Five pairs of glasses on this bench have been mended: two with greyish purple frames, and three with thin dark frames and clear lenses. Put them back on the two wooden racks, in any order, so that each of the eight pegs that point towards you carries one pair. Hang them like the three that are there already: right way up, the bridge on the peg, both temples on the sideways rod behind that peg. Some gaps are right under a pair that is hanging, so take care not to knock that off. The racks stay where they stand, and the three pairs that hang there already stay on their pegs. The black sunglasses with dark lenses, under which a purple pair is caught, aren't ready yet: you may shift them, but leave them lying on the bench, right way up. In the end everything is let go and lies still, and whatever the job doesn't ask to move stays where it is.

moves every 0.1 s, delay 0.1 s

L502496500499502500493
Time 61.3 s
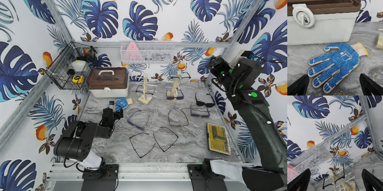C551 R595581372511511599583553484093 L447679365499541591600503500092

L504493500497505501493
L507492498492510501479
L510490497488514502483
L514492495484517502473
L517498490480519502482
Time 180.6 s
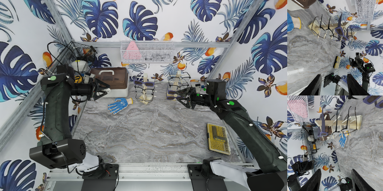C551 R550622347429545553538589475055 L454609350574551544548414518047

R508502483
R507501485
R506502486
R506502486
R506502486
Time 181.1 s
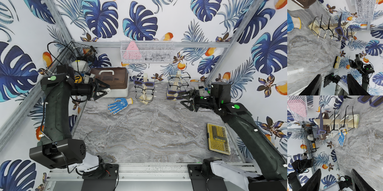C551 R553622344428546553538589475055 L454609350574551544548414518047

R505501488
R503501490
R501501492
R500501492
R500501493
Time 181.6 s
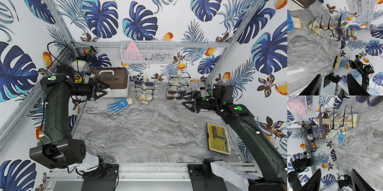C551 R554622343428546553538589475055 L454609350574551544548414518047

R500500493
R500500494
R500500496
hold
hold
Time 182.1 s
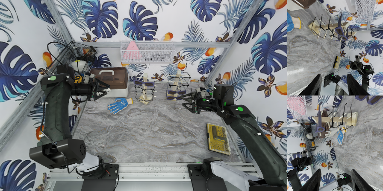C551 R554622341428546552539589475055 L454609350574551544548414518047

hold
hold
hold
hold
hold
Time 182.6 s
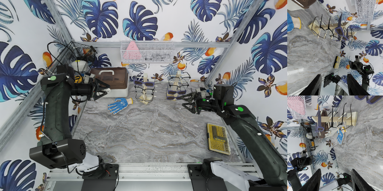C551 R554622341428547551539588475055 L454609350574551544548414518047

hold
hold
hold
hold
hold
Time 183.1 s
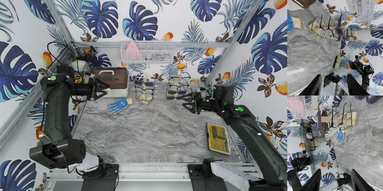C551 R554622341428547551539588475055 L454609350574551544548414518047

hold
hold
hold
hold
hold
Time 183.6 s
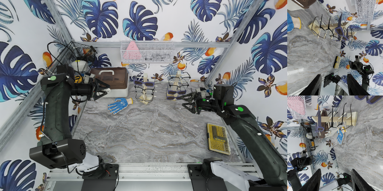C551 R554622341428547551539588475055 L454609350574551544548414518047

done
